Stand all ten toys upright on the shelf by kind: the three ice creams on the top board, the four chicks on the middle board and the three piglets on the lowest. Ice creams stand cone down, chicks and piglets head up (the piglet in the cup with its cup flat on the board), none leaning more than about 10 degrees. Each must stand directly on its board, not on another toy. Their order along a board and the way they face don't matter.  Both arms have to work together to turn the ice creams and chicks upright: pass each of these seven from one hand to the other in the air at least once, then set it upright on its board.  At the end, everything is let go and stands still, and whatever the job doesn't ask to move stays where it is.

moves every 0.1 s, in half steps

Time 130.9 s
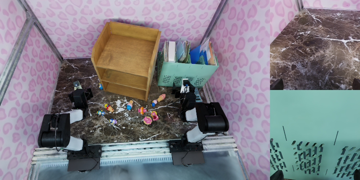C561 R574711381501517599600492500093 L405720373462544581592508539092

R494504499495498507500
R486510500488498512500
R483512497483498517500
R481508495483498519500
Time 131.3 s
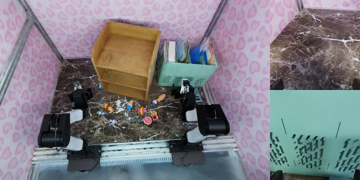C561 R573713380501523597600496500093 L405720373462544581592508539092

R481502495483500521500
R481504495481500522500
R481502495479500522500
R481502495480502524500
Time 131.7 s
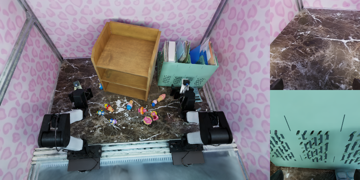C561 R571714379499531595600504500093 L405720373462544581592508539092

R479504494478502524500
R478506492478502524500
R480504491476504523500
R480502491476504523500
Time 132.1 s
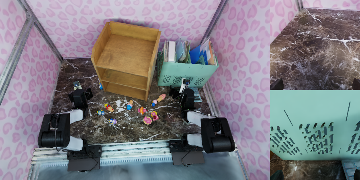C561 R569715377496541591599514498093 L405720373462544581592508539092

R478500490474504525500
R477504486474506525500
R475506482470508528500
R472506481468508528500
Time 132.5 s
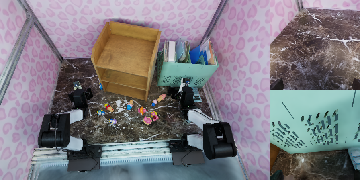C561 R566717375494552585597524492093 L405720373462544581592508539092

R474514478460512527500
R473522474454514528500
R470522469448518529500
R467524463444520530500
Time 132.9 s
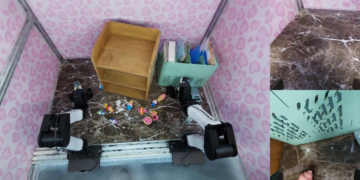C561 R563718373491567574592533480093 L405720373462544581592508539092

R464520458442524530500
R463518454440528529500
R463516452437532525500
R463514454437536521500
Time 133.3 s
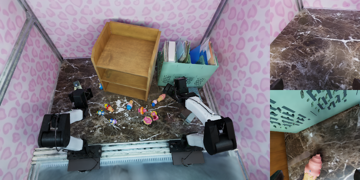C561 R557720370489583555584537461093 L405720373462544581592508539092

R465514453438538515500
R467512453439538511500
R472510454444536506500
R474506456448536503500
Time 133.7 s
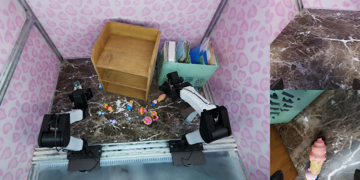C561 R551722367491594533574528439093 L405720373462544581592508539092

R477504461455532500500
R478502467461528499500
R486500480475518498500
R492496491486510498500
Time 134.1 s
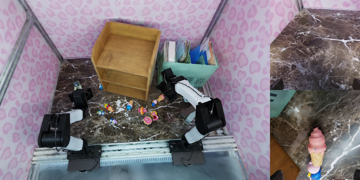C561 R548722365494598519567518428093 L405720373462544581592508539092

R499494494491506497500
R497494496494504499500
R499494494496502499500
R499496494
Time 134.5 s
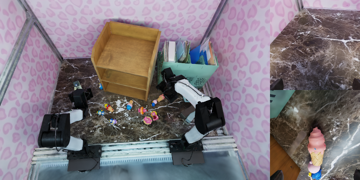C561 R548722365494598518566518427093 L405720373462544581592508539092

R499496494
R499496494
R499496496
R497496496
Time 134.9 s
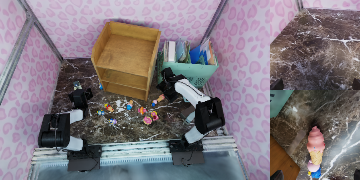C561 R548722364494598517566517426093 L405720373462544581592508539092

hold
hold
hold
hold
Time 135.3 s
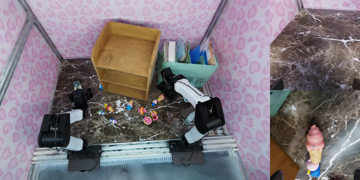C561 R547722364495599516566516426093 L405720373462544581592508539092

hold
R493514507504502497471
R486528513507504495471
R478546512511504494473
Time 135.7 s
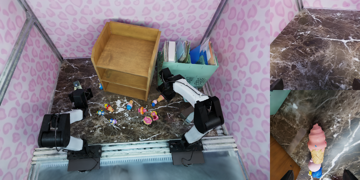C561 R545723364495598517566516427062 L405720373462544581592508539092

R475558510513502494488
R483568507509500494494
R488572512508498497500
R500566514506500499500
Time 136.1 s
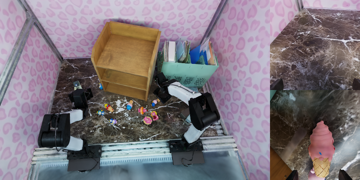C561 R541733364496598518567516428053 L405720373462544581592508539092

R506560511504500499500
R508538509502500500500
R507520505
R508508501
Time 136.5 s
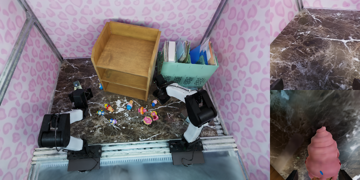C561 R541738365496598518567516428053 L405720373462544581592508539092

R508506499
R510506498
R508506497
R508506497
R508506497
R508506497
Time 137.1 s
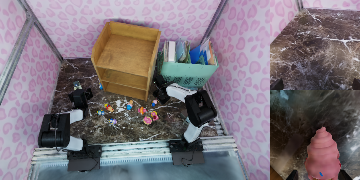C561 R541739365496598519567516428053 L405720373462544581592508539092

R508504499
R506500501
R503498504
hold
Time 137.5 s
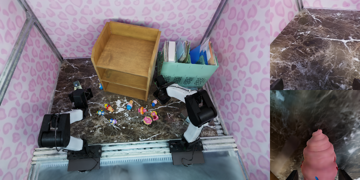C561 R542740365496598518567516428053 L405720373462544581592508539092

hold
hold
hold
R500498500500500498460
R500498500500500498460
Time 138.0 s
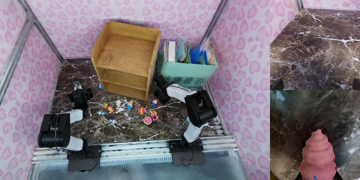C561 R542740365496598519567516428033 L405720373462544581592508539092

R498480490496496499467 L523500494499514496500
R497464482492492499470 L546500486501528492500
R493440471493488505470 L570492471504542487500
R486420466496482511470 L585480465507550484500
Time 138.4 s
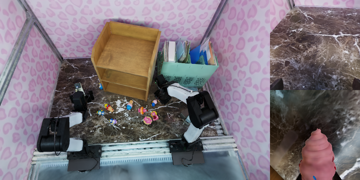C561 R542735362496599516570514430031 L410720370473545585596503528092

R458404467513464530490 L593470461511554482500
R430396470528446546490 L597470461511556482500
R412404451539426558490 L598472456511556484500
R404416430545412561490 L598474454511558484500
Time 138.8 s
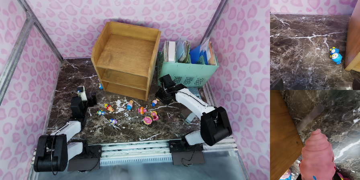C561 R536720356472592527579538451031 L422714363499538592600493504092

R407424419551406560490 L600474454511560484500
R407420421559406559490 L599472452514560485500
R412420436564412554490 L599462452518560487500
R416422450568418549490 L599452452522562488500
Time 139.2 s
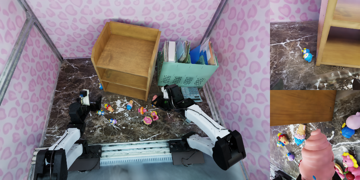C561 R527711344440574531577564497031 L435708356527528592596487476092

R423432467566430543490 L599448452525562490500
R429440478565440537490 L597450450523564492500
R432450484561446534490 L593454449521564494500
R437456489558450530490 L589456452521562494500
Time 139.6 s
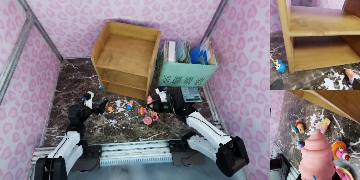C561 R519708340423557529564570533031 L448702350553518583585485449092

R441456488556454529490 L587450452523562494500
R443456488556456529490 L585444453526562495500
R447454485554458529490 L579444452528562495500
R451454484554460527490 L576442450528562495500
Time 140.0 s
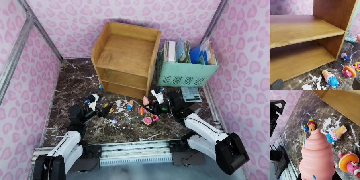C561 R513706338414544526551565557031 L460698343575510566566487426092

R453448484554460527490 L573440453528562495500
R452446482556460529490 L571440453528562497500
R452440480564458531490 L567442452530562497500
R451438474571456534490 L565448452528562497500
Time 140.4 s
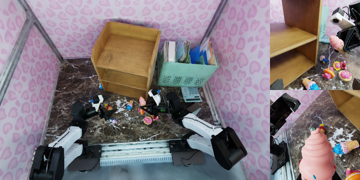C561 R508703336407531521535554577031 L470693336591504542542492410092

R444424471586450540490 L561456453524562498500
R440410470597446544490 L557458453524560498500
R437416466601446545490 L550460461520554497500
R440424462603446545490 L545466466518548497500
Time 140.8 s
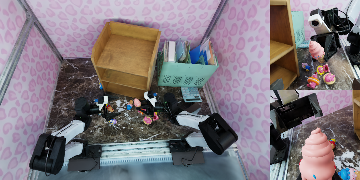C561 R500699334401513507511526596031 L478689331599500515515498401092

R453446474577460535490 L527478483510528498500
R466462490551474526490 L511488496504512499500
R482466491532484519490 L502492502
R488470490521486513490 L502492502
